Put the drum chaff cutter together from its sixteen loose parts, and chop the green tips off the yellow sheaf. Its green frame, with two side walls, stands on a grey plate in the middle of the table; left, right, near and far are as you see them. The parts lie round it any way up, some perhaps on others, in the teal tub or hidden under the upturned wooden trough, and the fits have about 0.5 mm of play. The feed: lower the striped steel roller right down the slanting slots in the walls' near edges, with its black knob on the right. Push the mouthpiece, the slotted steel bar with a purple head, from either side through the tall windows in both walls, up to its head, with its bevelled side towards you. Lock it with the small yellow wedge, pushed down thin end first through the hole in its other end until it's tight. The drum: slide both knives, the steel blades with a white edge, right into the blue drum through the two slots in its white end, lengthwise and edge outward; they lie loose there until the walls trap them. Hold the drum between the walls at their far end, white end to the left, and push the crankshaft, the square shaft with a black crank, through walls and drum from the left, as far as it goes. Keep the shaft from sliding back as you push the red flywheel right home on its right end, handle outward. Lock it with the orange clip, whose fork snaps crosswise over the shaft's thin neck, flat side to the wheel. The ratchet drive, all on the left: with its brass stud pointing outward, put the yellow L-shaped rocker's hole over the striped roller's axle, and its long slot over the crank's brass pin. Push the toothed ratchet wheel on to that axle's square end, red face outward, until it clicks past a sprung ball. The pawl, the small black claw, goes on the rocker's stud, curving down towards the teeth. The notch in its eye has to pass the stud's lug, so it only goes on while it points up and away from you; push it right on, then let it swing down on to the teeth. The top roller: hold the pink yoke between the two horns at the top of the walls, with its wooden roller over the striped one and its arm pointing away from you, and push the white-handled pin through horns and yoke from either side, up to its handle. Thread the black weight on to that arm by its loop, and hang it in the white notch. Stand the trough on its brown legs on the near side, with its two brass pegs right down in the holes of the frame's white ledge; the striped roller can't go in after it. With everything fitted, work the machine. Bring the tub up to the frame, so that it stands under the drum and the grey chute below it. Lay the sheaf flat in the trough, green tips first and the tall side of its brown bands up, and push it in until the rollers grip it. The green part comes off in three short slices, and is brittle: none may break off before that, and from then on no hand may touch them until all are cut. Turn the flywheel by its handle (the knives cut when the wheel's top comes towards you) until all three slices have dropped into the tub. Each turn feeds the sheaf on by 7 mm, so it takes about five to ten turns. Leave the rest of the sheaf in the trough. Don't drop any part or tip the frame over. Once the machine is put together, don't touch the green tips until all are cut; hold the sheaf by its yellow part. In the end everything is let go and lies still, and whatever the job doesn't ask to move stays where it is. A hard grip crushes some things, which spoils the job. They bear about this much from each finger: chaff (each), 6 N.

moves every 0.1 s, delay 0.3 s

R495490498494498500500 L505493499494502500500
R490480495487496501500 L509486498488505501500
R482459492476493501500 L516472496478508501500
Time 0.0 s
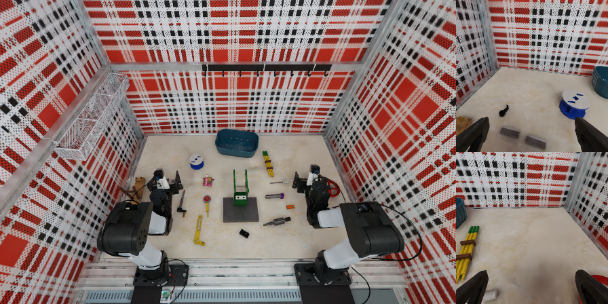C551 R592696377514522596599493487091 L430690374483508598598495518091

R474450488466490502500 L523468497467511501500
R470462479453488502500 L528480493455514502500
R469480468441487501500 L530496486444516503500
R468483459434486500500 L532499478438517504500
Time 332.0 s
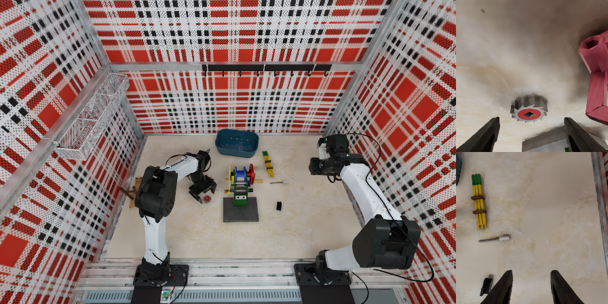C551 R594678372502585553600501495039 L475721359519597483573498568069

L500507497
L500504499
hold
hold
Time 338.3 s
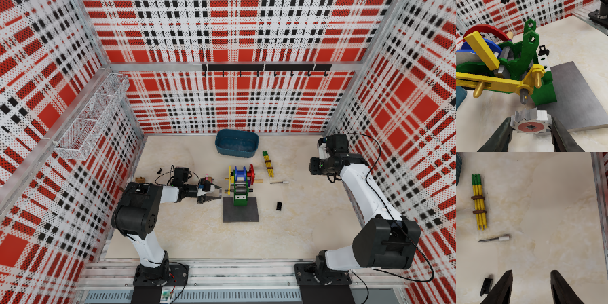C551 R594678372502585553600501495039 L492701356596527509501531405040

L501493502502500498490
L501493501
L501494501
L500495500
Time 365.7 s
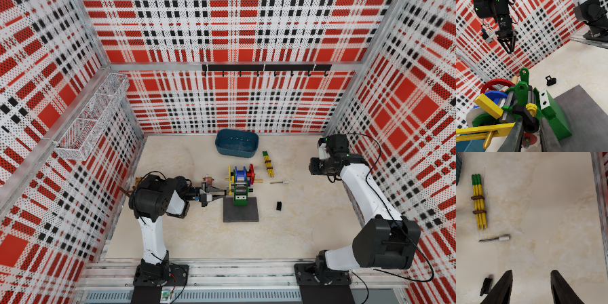C551 R594678372502585553600501495039 L498693350600498501502559419016

L504499501
L503499500
L504499500501500500490
L505499500
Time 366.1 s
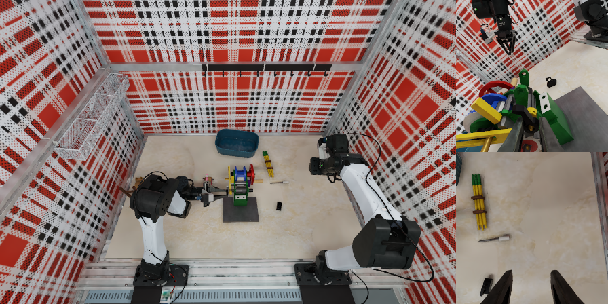C551 R594678372502585553600501495039 L500693350600498501502559420016

L505499499
L505499499
L505499499
L505499499
L505499499
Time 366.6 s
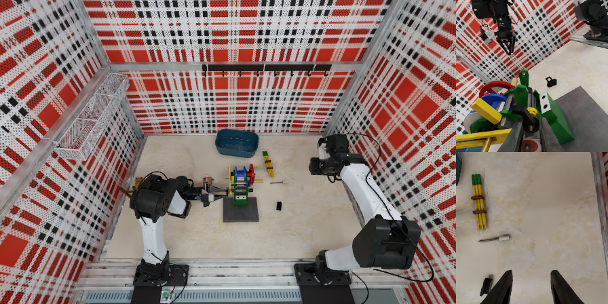C551 R594678372502585553600501495039 L500693350600498501502560420016

L505499499
L505499499
L505499499
L505499499
L505499499
L505501498506500502490
L504502498512500503490
L504503498511500503490
L504503498508500502490
L504498500493499498490
L504493503479498495490
L504494503481498495490
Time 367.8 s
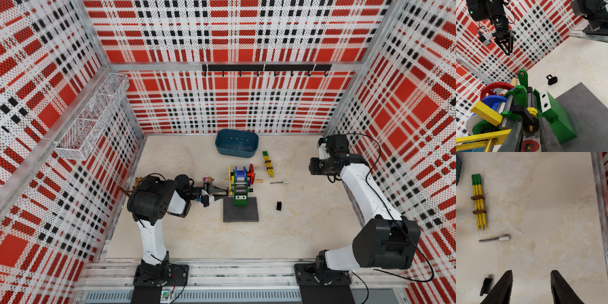C551 R594678372502585553600501495039 L500693350600500501501566425016

L504495502487499496490
L504500496506503499490
L505504490522507502490
L505504490523507502490
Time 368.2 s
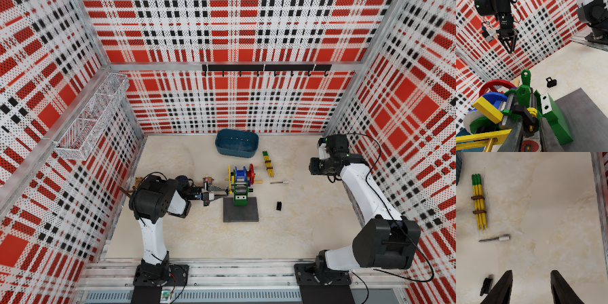C551 R594678372502585553600501495039 L500692351600498503504553415016

L505503492516506501490
L504500497503502500490
L504498501492499499490
L504498501492499499490
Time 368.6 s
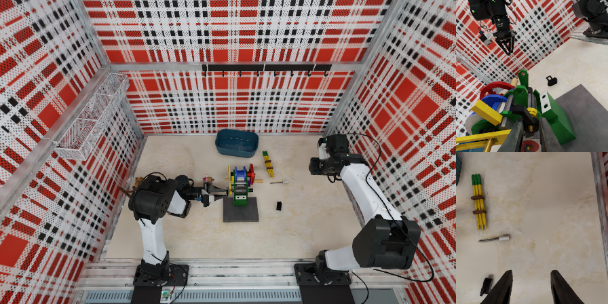C551 R594678372502585553600501495039 L500693350600499500501565424016

L504498499494500499490
L504499499497500499490
L504499499
L503499498
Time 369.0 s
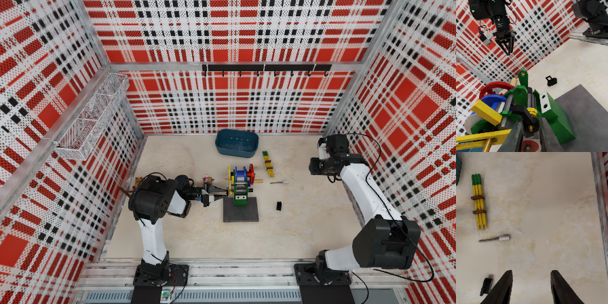C551 R594678372502585553600501495039 L500692350600499501501561421016

L504499498
L503500498
L503500498
L503500498
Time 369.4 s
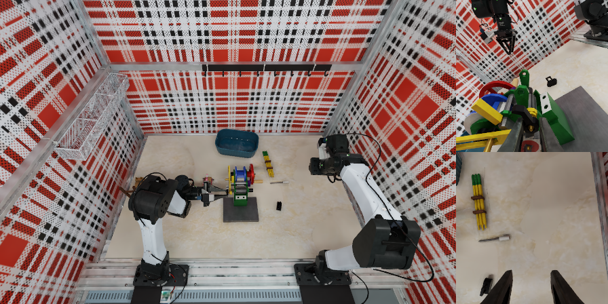C551 R594678372502585553600501495039 L500692350600499501502559420016

L503500499
L502500501501499500490
L503500500
L503500500501500500490
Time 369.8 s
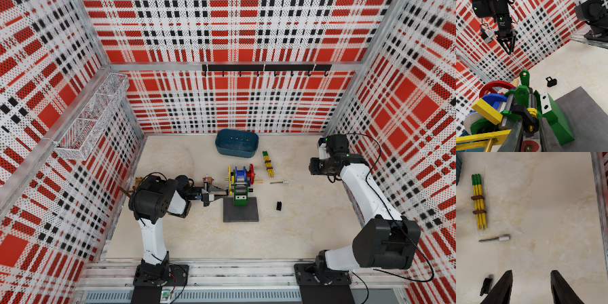C551 R594678372502585553600501495039 L500692350600498501502559419016

L504500500
L504500499
L505500499
L505500498502501500490
L505500499
L505500498
L505500499
L505500499
L505500499
L505500499
L505500498
L505500498
L505502497507501501490
L505505496513501503490
L505504496512501503490
L505504497508500503490
L505498500493499498490
L505492503480498494490
L505492503481498494490
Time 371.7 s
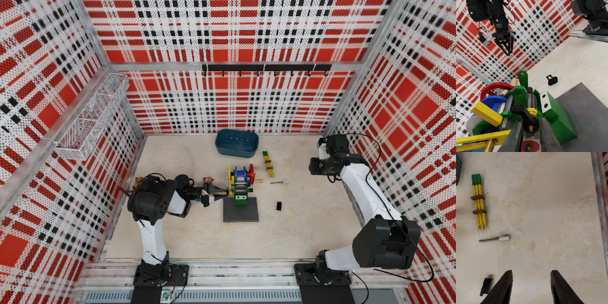C551 R594678372502585553600501495039 L500693350600500501501566425016

L505493502487498496490
L505499495506503499490
L506505488522508502490
L506505488523508503490
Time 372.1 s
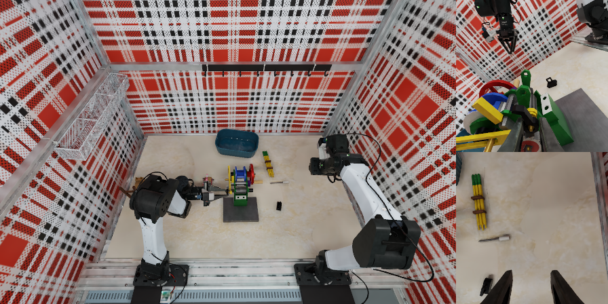C551 R594678372502585553600501495039 L500692351600497503504553415016

L506504489517507502490
L504500499495500501490
L502497507478494499490
L502497507478494499490
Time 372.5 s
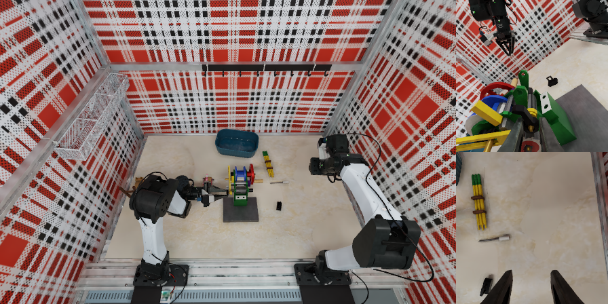C551 R594678372502585553600501495039 L500693350600499500501565424016

L502497506484495499490
L504498498506501498490
L503497491525507497490
L502498491525508498490
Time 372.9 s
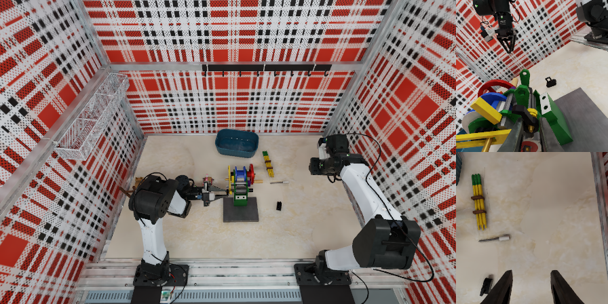C551 R594678372502585553600501495039 L501692350600499503503554416016

L502499492519507499490
L501499495504504500490
L500500497493501501490
L500501497492501501490
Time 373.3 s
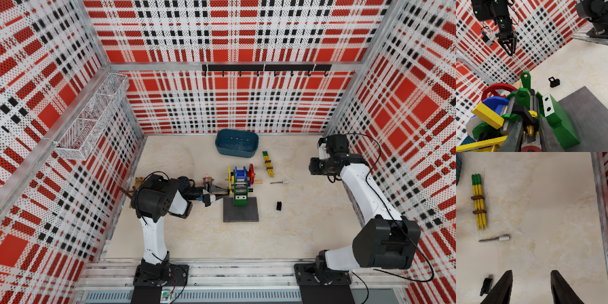C551 R594678372502585553600501495039 L501692350600497502503565424016

L500501497492501501490
L500501496494502501490
L500501496495502501490
L500501496496502501490
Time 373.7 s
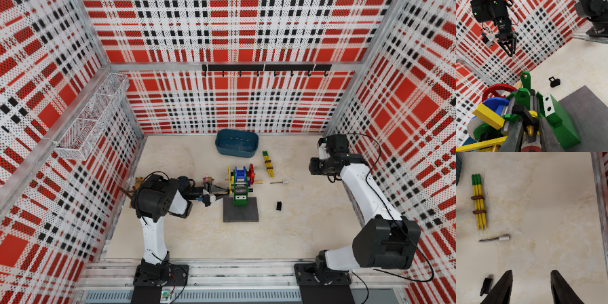C551 R594678372502585553600501495039 L501692350600497502503564423016

L500501496496502501490
L500501496497502501490
L500501497
L500501497
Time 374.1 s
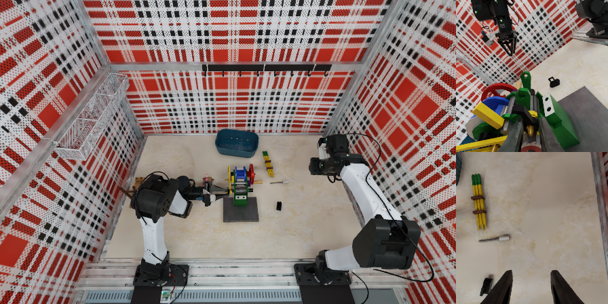C551 R594678372502585553600501495039 L501692350600498502503562421016

L500501497
L500501497
L500501497
L500501497
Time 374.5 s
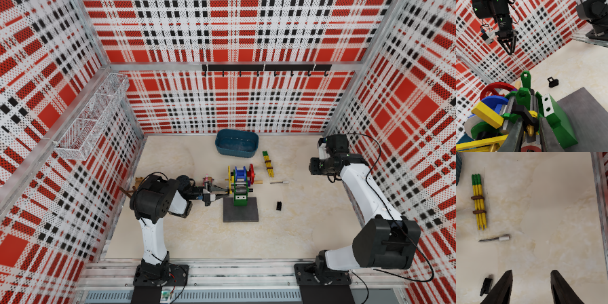C551 R594678372502585553600501495039 L501692350600498502503560420016

L500501497
L500501497
L500501497
L500501497
L500501497
L500500498
L500500498
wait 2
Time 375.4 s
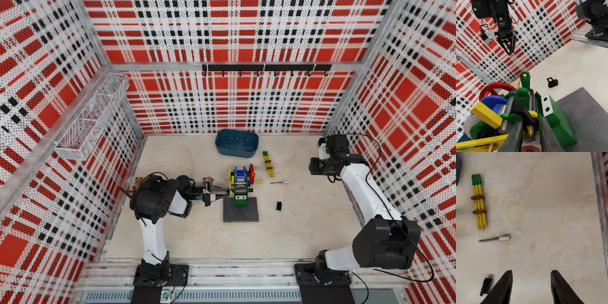C551 R594678372502585553600501495039 L501692350600498501502560420016

hold
L500500500497500500490
L500500501493499500490
L500500503485498500490
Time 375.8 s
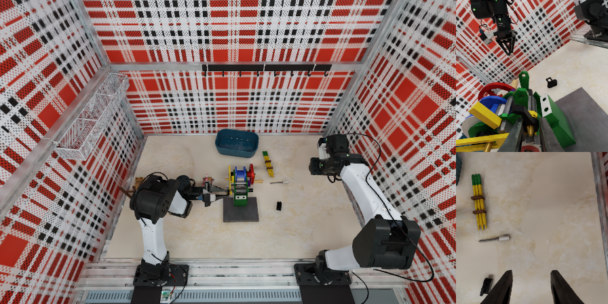C551 R594678372502585553600501495039 L501692350600498501502560420016

L500500504479498499490
L500499505475498499490
L500499505473498499490
L500500506472497499490
L500500506472497499490
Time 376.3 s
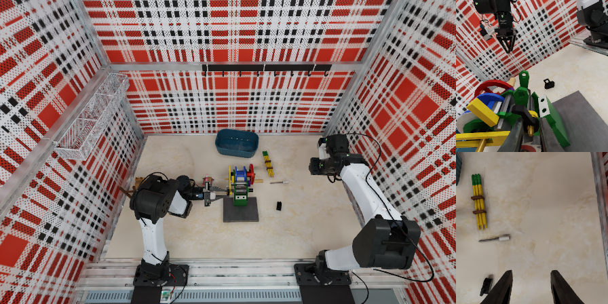C551 R594678372502585553600501495039 L501692350600498501502548412016

L500500506476497499490
L499500506479497500490
L499500506486497500490
L500500505490497500490
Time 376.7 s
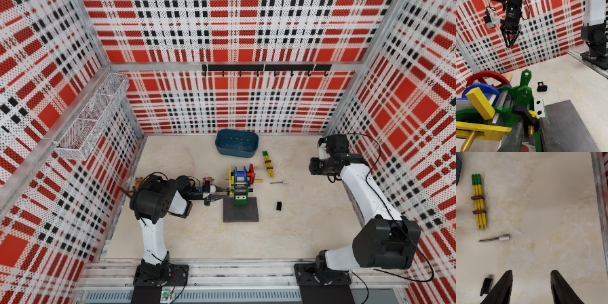C551 R594678372502585553600501495039 L501692350600498501502524403016

L500500505493497500490
L500500505495497500490
L500500505496497500490
L500500505496497500490
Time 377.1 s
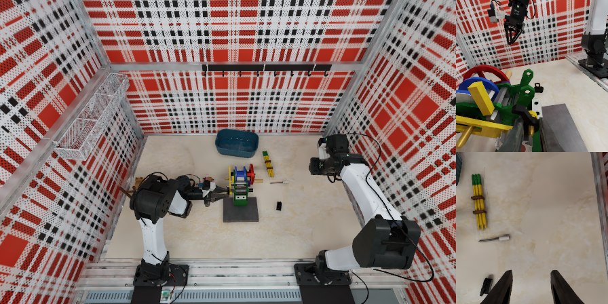C551 R594678372502585553600501495039 L501692350600498502502516401016

L500500505497497500490
L500500505498498500490
L500500505
L500501505
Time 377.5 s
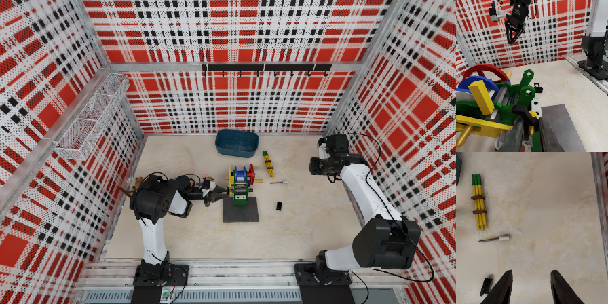C551 R594678372502585553600501495039 L501692350600498502502513401016

L500501504
L500501504
L500501503
L500500503
